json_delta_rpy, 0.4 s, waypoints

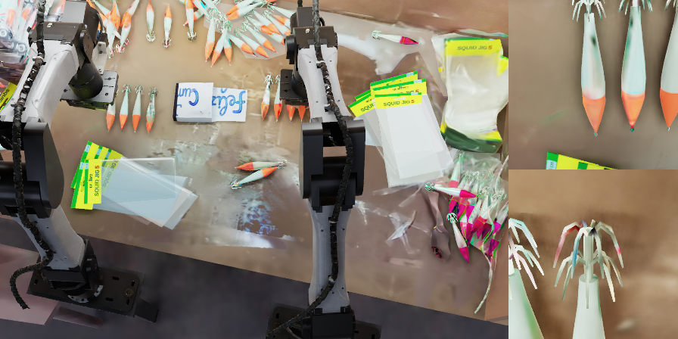R 453 -104 19, -1 0 -100, 16 -99 0, 14. L 331 282 97, -1 0 -100, 12 -99 0, 20. Camera -75 -114 1168, 30 6 -95, 21 -98 0

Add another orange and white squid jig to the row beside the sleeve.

{"right": {"position": {"x": 0.4, "y": -0.7, "z": -2.0}, "rotation": {"roll": -0.1, "pitch": -0.1, "yaw": 0.6}, "grip": 0.09}, "left": {"position": {"x": -0.1, "y": -0.4, "z": -0.6}, "rotation": {"roll": 0.0, "pitch": 0.2, "yaw": 0.3}, "grip": 0.21}}
